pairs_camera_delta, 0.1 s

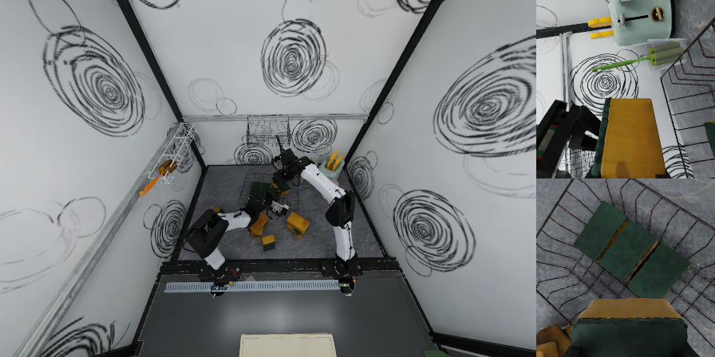R 59 10 877, -40 32 86, 84 -25 49, 53. L 69 73 842, 72 -44 54, -20 61 77, 31. Camera 889, 0 -64 -77

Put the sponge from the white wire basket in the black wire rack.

R: position x=+2 y=+1 z=-1 rotation rx=-0.4 ry=+0.3 rz=-0.2 grip=-34 | L: position x=+0 y=-4 z=-12 rotation rx=+2.0 ry=+1.8 rz=+0.4 grip=+26
